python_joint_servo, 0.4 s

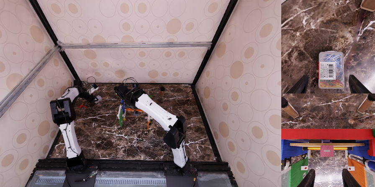R joints 50 112 119 -77 25 51, 332 -19 239, 52 -4 -85, -10 -100 -1, 45. L joints 13 133 107 -43 26 51, 529 360 50, 42 -34 -84, -66 -75 -3, 70. Camera -121 -72 885, 64 2 -77, 2 -100 -1
right.servo_j([0.880, 1.959, 2.069, -1.341, 0.443, 0.894])
right.gripper.move(0.045)
left.servo_j([0.227, 2.329, 1.870, -0.746, 0.446, 0.893])
left.gripper.move(0.070)

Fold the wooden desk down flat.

right.servo_j([0.865, 1.990, 2.075, -1.320, 0.424, 0.873])
right.gripper.move(0.046)
left.servo_j([0.211, 2.400, 1.870, -0.697, 0.451, 0.871])
left.gripper.move(0.071)
